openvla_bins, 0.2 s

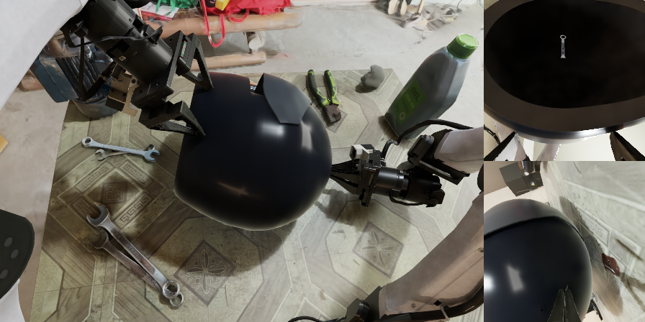R 177 19 576, -94 -19 30, 2 82 58, 0. L -61 -82 418, 53 44 73, 6 -87 48, 88. Camera 552, 10 -52 -85

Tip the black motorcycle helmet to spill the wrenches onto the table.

140 125 131 130 134 135 0 140 130 123 131 126 123 245
